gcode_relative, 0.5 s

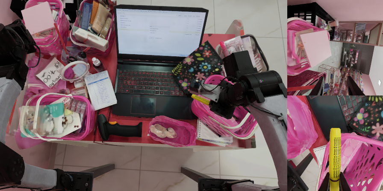R 294 -221 193, 5 15 -99, 92 -40 -1, 16. L 531 446 261, 88 29 -37, 36 10 93, 40. Camera 125 -13 860, 28 4 -96, 4 -100 -3

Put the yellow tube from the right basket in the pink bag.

T1 G91 G1 X-32.7 Y52.5 Z-4.9 A-0.5 B-0.1 C6.1 S10.5
T2 G91 G1 X0.0 Y0.0 Z0.0 A0.0 B0.0 C0.0 S40.3
